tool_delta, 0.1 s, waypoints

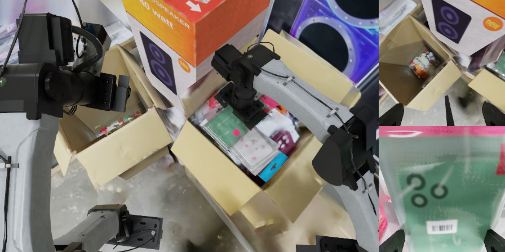R 117 712 336, 0 100 -2, 67 -1 -74, 92. L -192 481 294, 11 85 51, 98 0 -21, 92. Camera 1200, -3 92 39, 100 3 0

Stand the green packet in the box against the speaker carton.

R500503506501500500476 L482553512490507509500
